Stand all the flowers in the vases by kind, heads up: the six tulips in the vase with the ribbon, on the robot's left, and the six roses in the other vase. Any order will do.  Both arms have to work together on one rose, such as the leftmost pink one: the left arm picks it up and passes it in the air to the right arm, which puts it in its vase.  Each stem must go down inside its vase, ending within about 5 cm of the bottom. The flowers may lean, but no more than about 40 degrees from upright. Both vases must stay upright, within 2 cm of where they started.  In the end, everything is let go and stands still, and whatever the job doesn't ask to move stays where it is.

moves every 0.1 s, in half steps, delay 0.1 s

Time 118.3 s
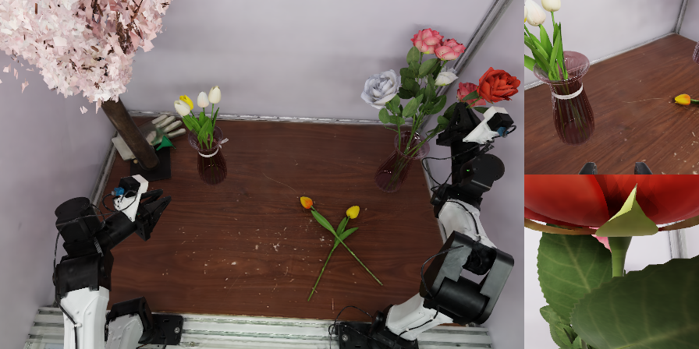C558 R623643396505469595599517501004 L445668343559525576579500439025

R495568543487474505497
R495558535490478503497
R495556531490480503497
R495552526492482502497
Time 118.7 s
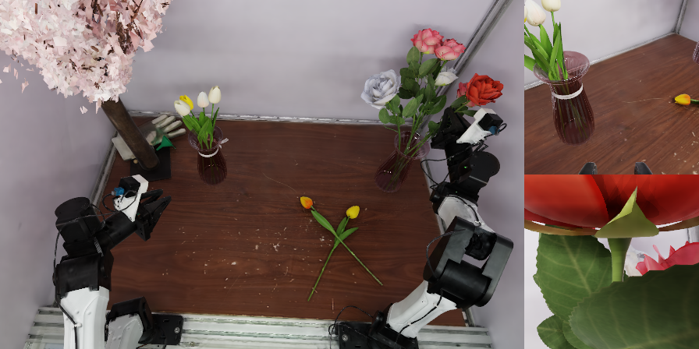C558 R623654402497476597597521508004 L445668343559525576579500439025

R496542521496484500497
R496534514498488501497
R498516508500492500526
R498506504502494499526
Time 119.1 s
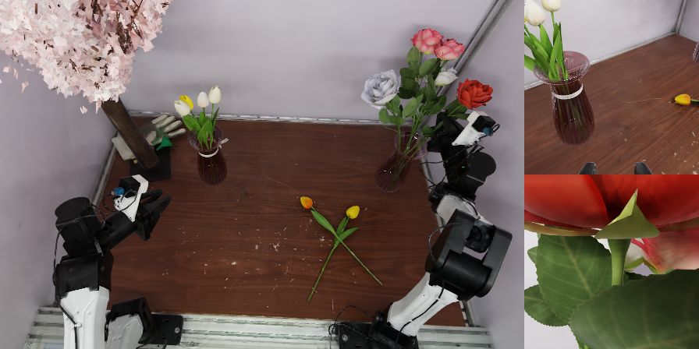C558 R623660404492480598596523513007 L445668343559525576579500439025

R499504505502494499519
R500504504
R500504504
R500504504
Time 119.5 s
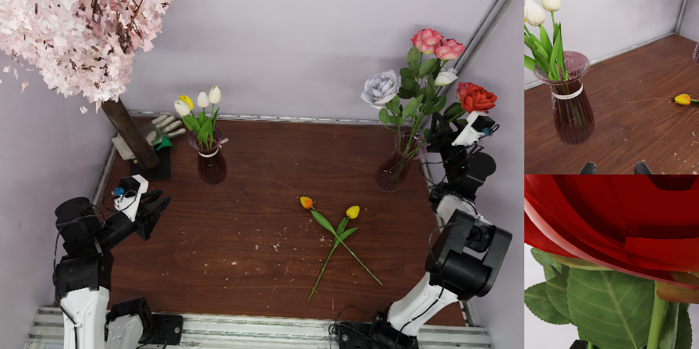C558 R622660404490480598596523514029 L445668343559525576579500439025

R502502492
R503498477
R499500452498498497500
R489506430495498496500
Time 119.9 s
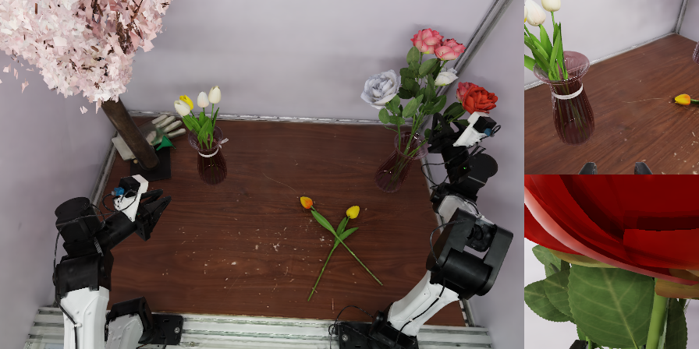C558 R623661403489480597596523516029 L445668343559525576579500439025

R461514423487492489500
R439514429481488483500
R445512454484488484500
R440536466475488482500
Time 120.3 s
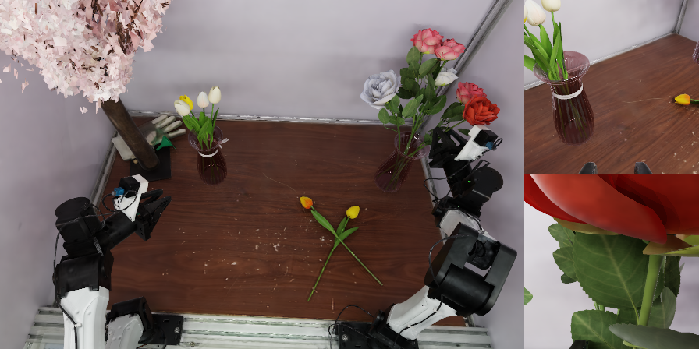C558 R620663393487486598596521516029 L445668343559525576579500439025

R434560474468488482500
R434568474466488485500
R427566471466486483500
R426570469465486481500
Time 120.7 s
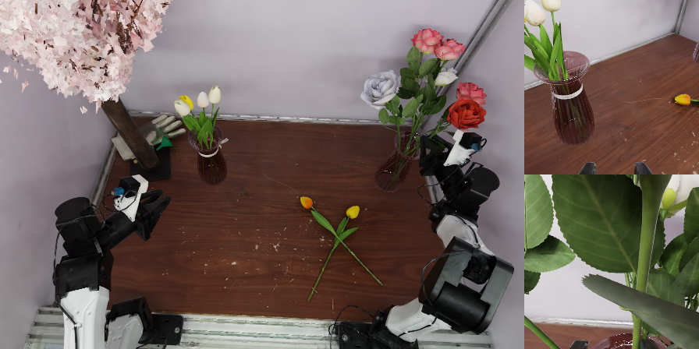C558 R612668390481499598597515519029 L445668343559525576579500439025

R432568471466488483500
R430572467464486482500
R430574465463488480500
R437570465464490482500
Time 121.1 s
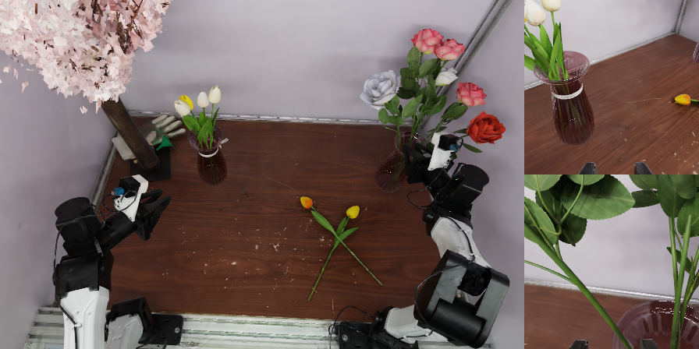C558 R602675387474514595596510525029 L445668343559525576579500439025

R434574463463490480500
R435578462460490480500
R444570464465492481500
R443568459463490478500
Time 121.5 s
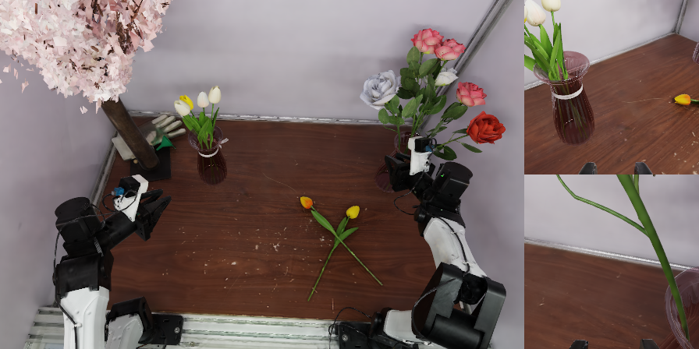C558 R592683384469531590595507530029 L445668343559525576579500439025

R442566457461490474500
R454550465469492479500
R455544466468490477500
R455544464466488474500
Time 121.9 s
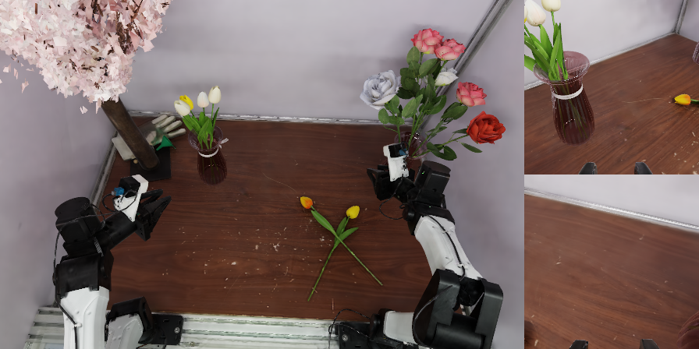C558 R582693380467549581594504535029 L445668343559525576579500439025

R443548462460484472500
R436560459455484471500
R440572454451486469500
R443582450447486469500
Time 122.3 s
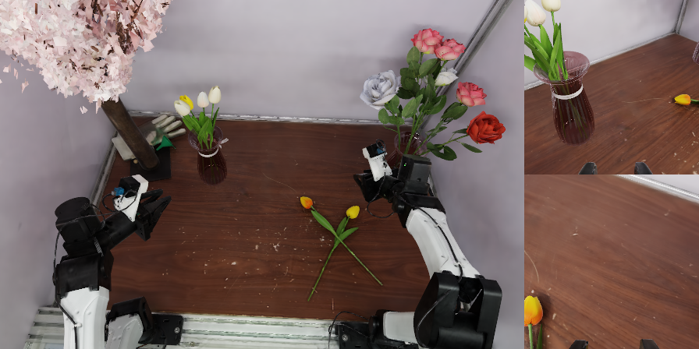C558 R572697377467564569590499543029 L445668343559525576579500439025

R448582447447486469500
R451576448448486468500
R453570449451486469500
R459562450455488471500
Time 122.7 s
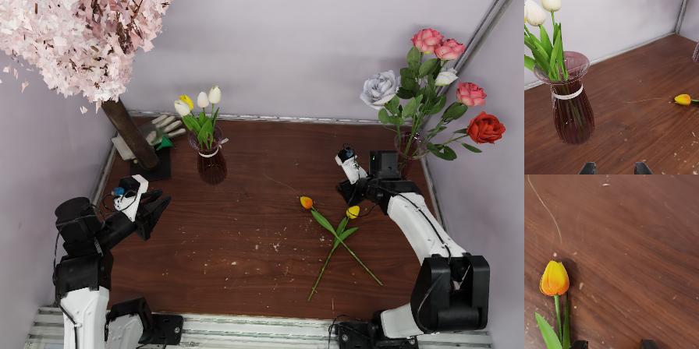C558 R561708373472582549586499551029 L445668343559525576579500439025

R472550454461490474500
R481542456466492478500
R485534460471494482500
R488530463475494485500
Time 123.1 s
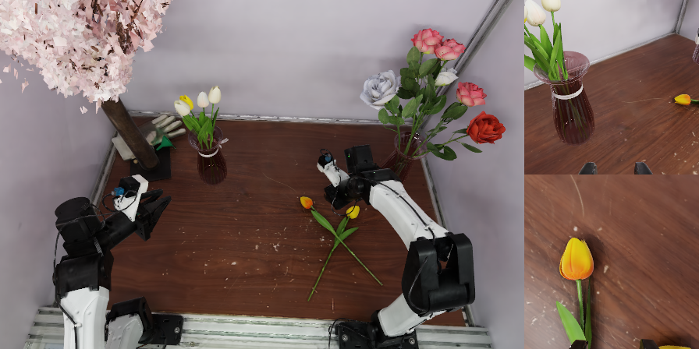C558 R554714370478591534582498557029 L445668343559525576579500439025

R489526465477496485500
R492522467478496487500
R494518471482498490500
R495518473483498491500
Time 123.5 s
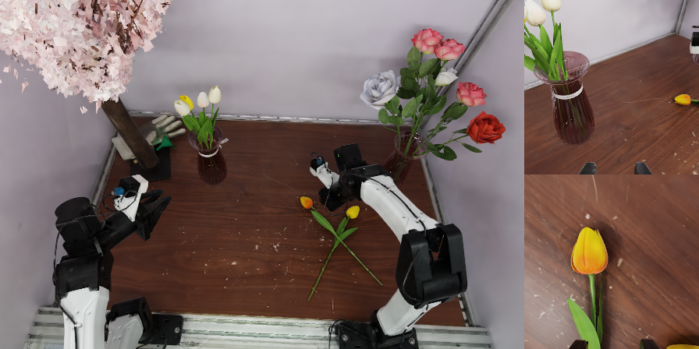C558 R552717368482595527581499559029 L445668343559525576579500439025

R494518471483498491500
R491518473482496490500
R494514474485496490500
R499510475487498494500
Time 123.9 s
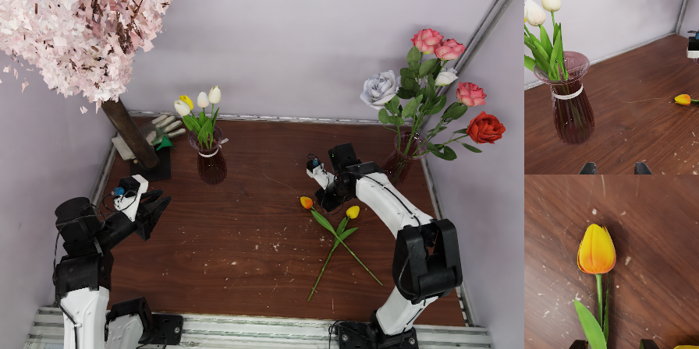C558 R550719367484596523580499560029 L445668343559525576579500439025

R504508475490500494500
R505508476490500494500
R506506478490498494500
R506506478490498494500
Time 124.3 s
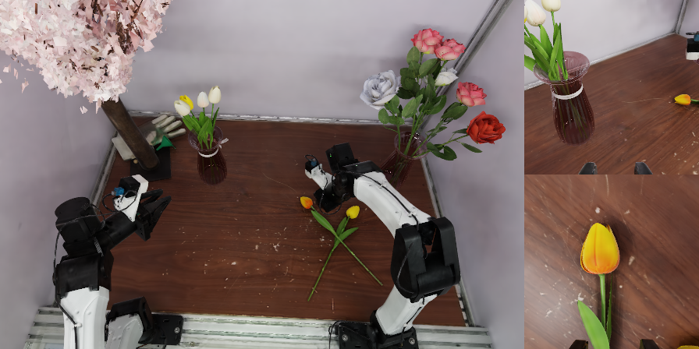C558 R550719367484596521580500560029 L445668343559525576579500439025

R503506482492498495500
R502504487
R499504491
R501504495
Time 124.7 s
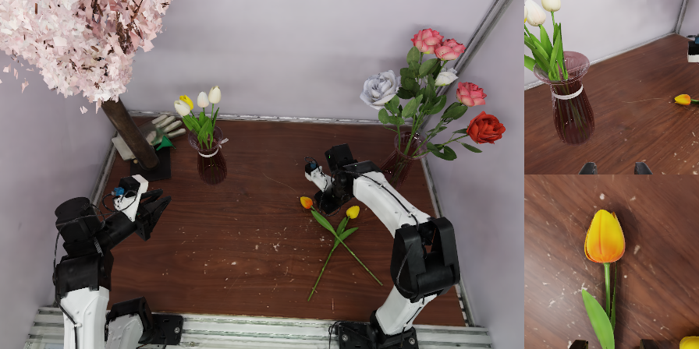C558 R550720365486597518580500561029 L445668343559525576579500439025

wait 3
R498508501496500498500
R497512502492500495500
R491526505484498489500
R489534509478498483500
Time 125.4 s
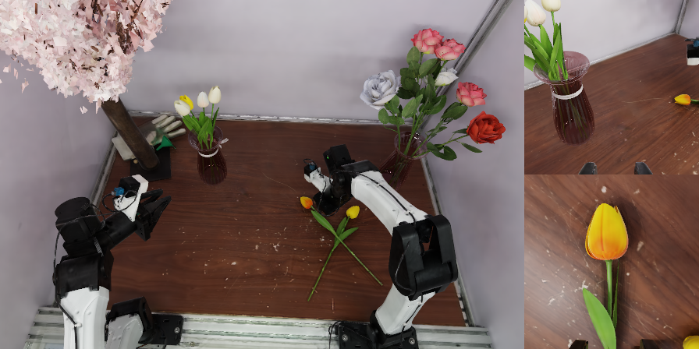C558 R550722364488598515579500561029 L445668343559525576579500439025

R489548509478498483500
R495558503480500482500
R502566496486502488500
R503566498493502492500
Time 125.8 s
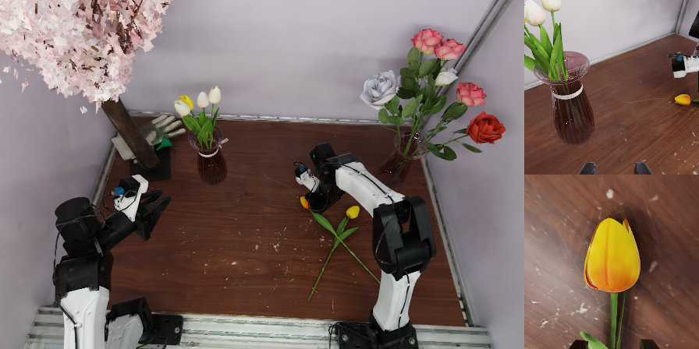C558 R547730366495600504578501563029 L445668343559525576579500439025

R502558503
R500558504
R499546505
R498534504
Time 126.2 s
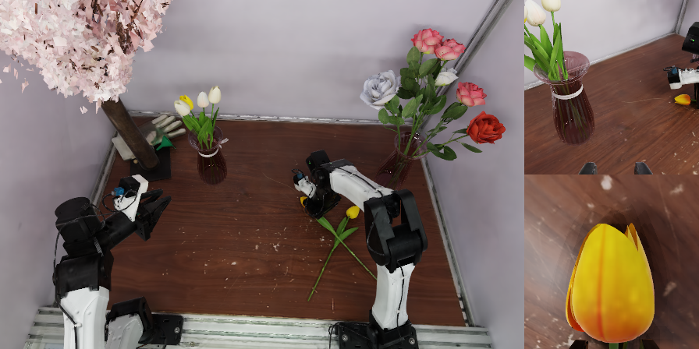C558 R548739366498600502578501563029 L445668343559525576579500439025

R499518503
R500516500
R500516500
R500516500
R500516500500502500471
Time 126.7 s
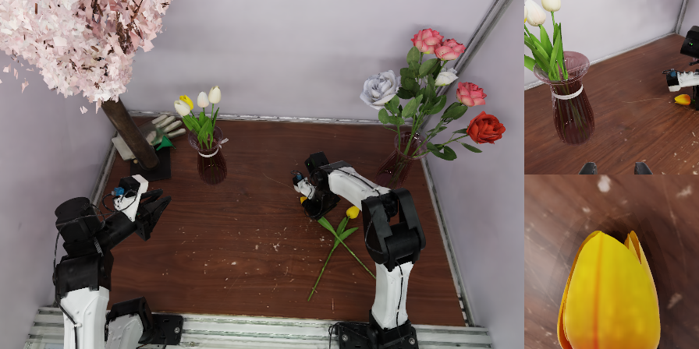C558 R548740366499600502578500563029 L445668343559525576579500439025

R500514500500502500471
R502516496498502501489
R502514496
R504514495
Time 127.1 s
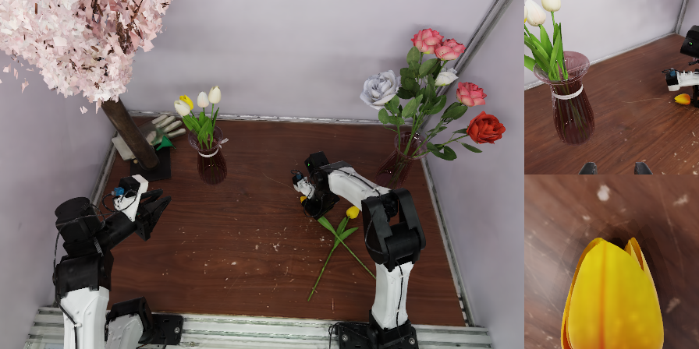C558 R547740367498600503578500563002 L445668343559525576579500439025

R504514495
R504514495
R504514495
R503502498
R501488502
R494452506500500500498
R487418513
R473378514506498510499
R467354503513496518499
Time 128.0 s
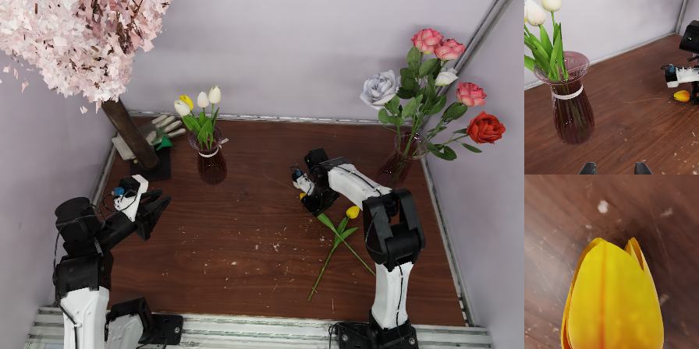C558 R546736369497600504578500563002 L445668343559525576579500439025

R459340482517494529499
R450324474522490538499
R457362482519492533499
R452366482521490536499
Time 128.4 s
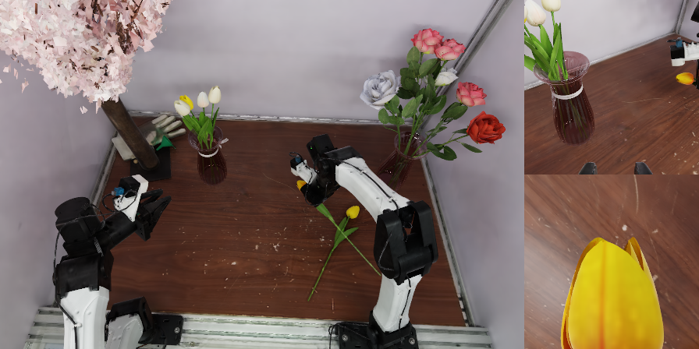C558 R541717369486598513576502565002 L445668343559525576579500439025

R450366478521490539498
R441344475527488545499
R453366479522490538499
R449356481526488540499
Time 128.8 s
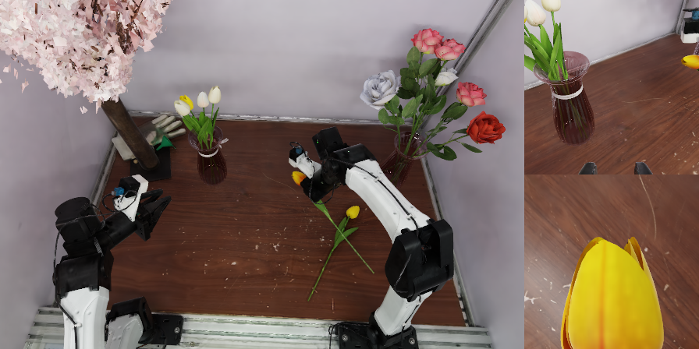C558 R535702367471594521573507568002 L445668343559525576579500439025

R448350482527488542499
R438334478530488547499
R450358483528490539499
R447350485530488543499
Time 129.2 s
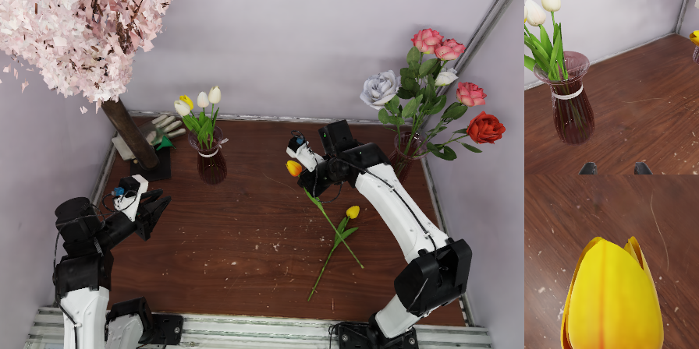C558 R528686365456585528569511572002 L445668343559525576579500439025

R443346490531488544499
R426332500534486550499
R442356500532490542499
R437350503533490543499
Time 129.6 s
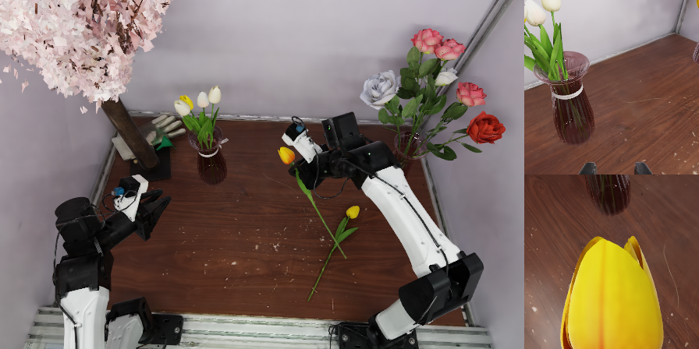C558 R520671365442574535563514576002 L445668343559525576579500439025

R432348510534488545499
R442366509530490538499
R435360515533488541499
R427366522532488542499
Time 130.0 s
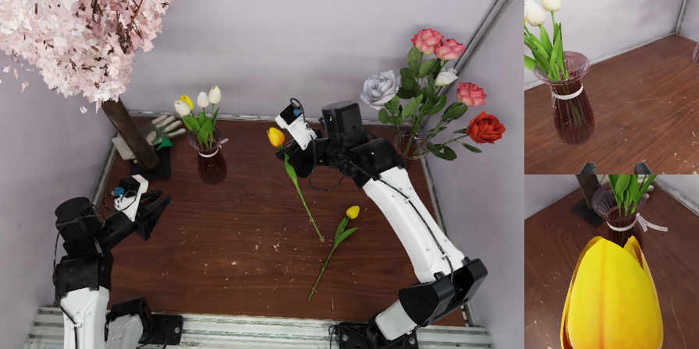C558 R512656367430559541558514580002 L445668343559525576579500439025

R412352529535486547499
R408338529538486552499
R437368516532490542499
R441362514532490542499
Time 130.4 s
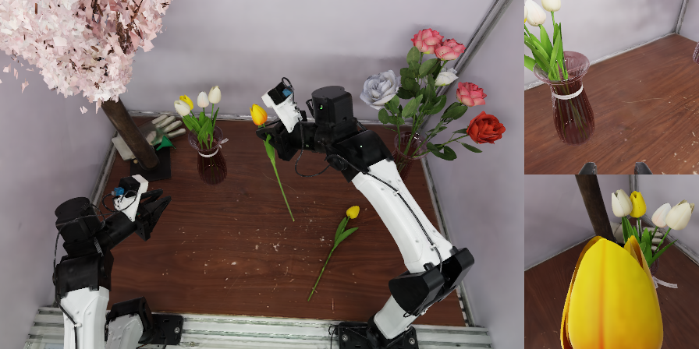C558 R499642373419540543552514584002 L445668343559525576579500439025

R435352515534488545499
R420332522540486551499
R442368509531488540499
R452372505530490538499
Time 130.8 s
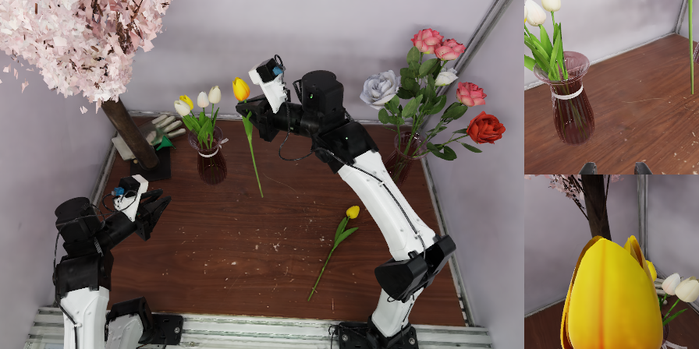C558 R488627378412520543546513588002 L445668343559525576579500439025

R454368504530490538499
R457368502531490537499
R466390497527492530499
R487426489517494520499
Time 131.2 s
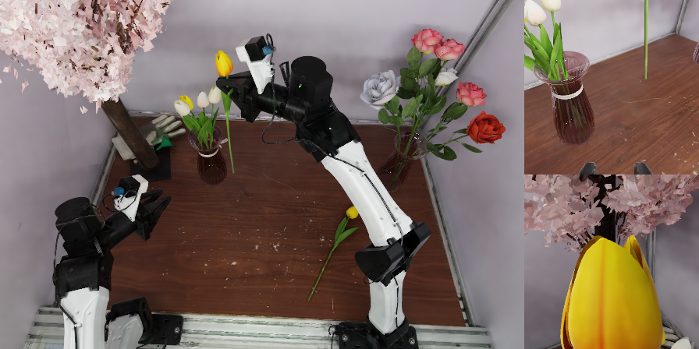C558 R479615381409502542542510590002 L445668343559525576579500439025

R501442486513496513499
R509452483511498510499
R508454482511498510499
R508454482511498510499
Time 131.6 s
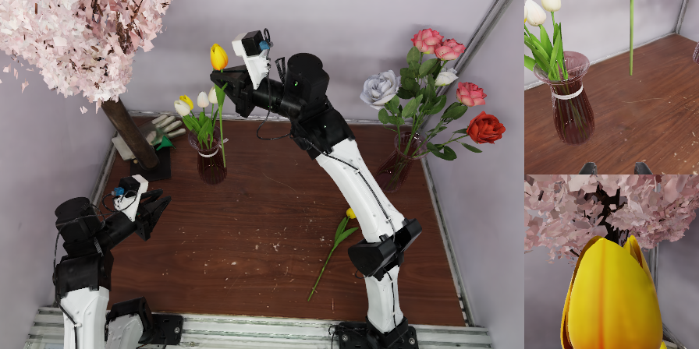C558 R477612382409498541540509591002 L445668343559525576579500439025

R509454483510498508499
R509460483509498507499
R507466484508498505498
R502488492
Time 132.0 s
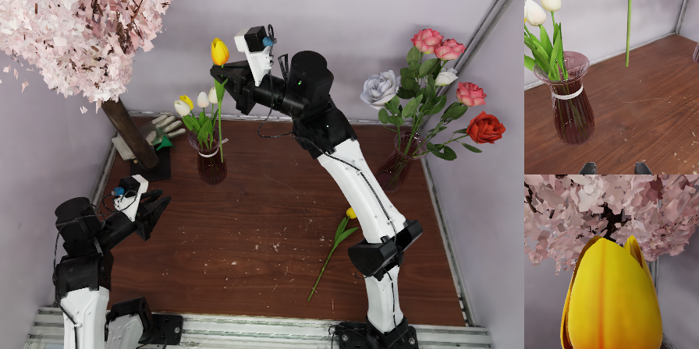C558 R478607381409494540540507592002 L445668343559525576579500439025

R502496496
R501498497
R501496497
R501498497
R502498499
R500504500
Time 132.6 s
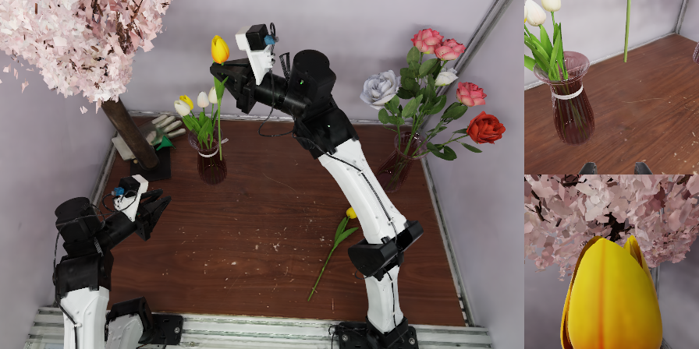C558 R478606380408492539539506592002 L445668343559525576579500439025

R500504500
R496506509503500501499
R491510519506502503499
R478516541517502509499
R465528563524504514499
R455556580527504514499
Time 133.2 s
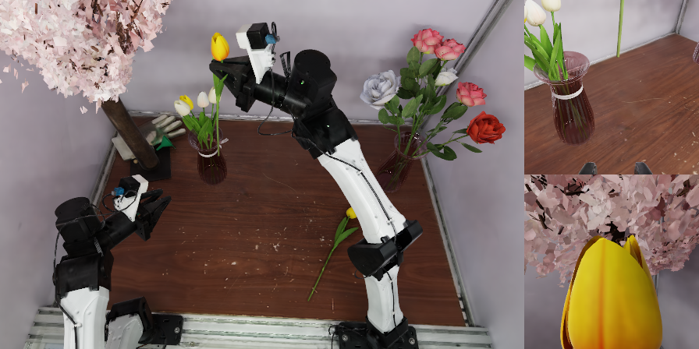C558 R477604381409487539539503592002 L445668343559525576579500439025

R453576586525504511499
R463586571518504508499
R477582551515506505499
R488578535510506506499
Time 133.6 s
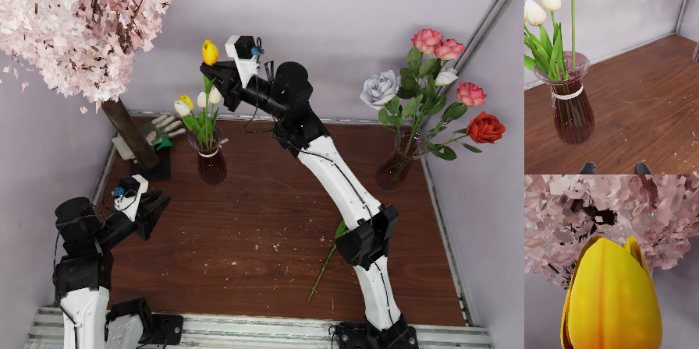C558 R470616392409482538539498592002 L445668343559525576579500439025

R493574527509508504499
R499544517510508506499
R497536518506514503499
R494536522504518502499
